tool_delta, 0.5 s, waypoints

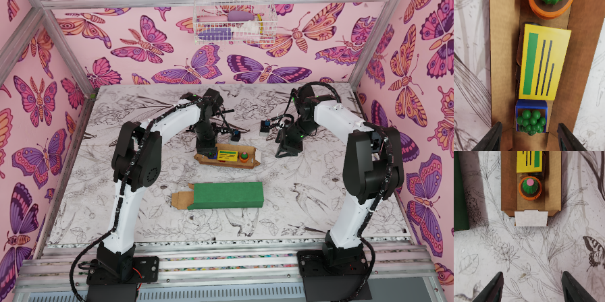R 173 779 518, -41 91 5, 11 0 99, 56. L -56 827 546, 16 99 3, -3 3 -100, 55. Camera 877, 0 84 54, 100 0 0

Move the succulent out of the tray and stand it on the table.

R500500500500501500499 L498501518498498499499
